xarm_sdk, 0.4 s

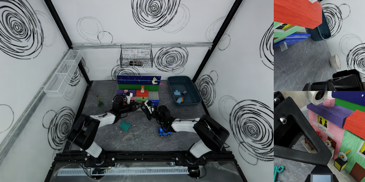R 312 0 153, 63 74 -26, 76 -65 1, 22. L 331 28 168, 39 -89 -25, -32 -39 87, 21. Camera -128 55 890, 64 0 -77, -1 -100 0
right.set_servo_cartesian([312.0, 0.4, 153.2, 176.8, -75.0, 52.9])
right.set_gripper_position(213)
left.set_servo_cartesian([330.7, 28.5, 168.3, 106.1, -25.8, 16.8])
left.set_gripper_position(196)

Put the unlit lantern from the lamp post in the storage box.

right.set_servo_cartesian([310.1, 2.2, 152.2, 178.6, -74.8, 51.7])
right.set_gripper_position(0)
left.set_servo_cartesian([330.0, 28.8, 168.0, 106.1, -25.8, 16.8])
left.set_gripper_position(374)
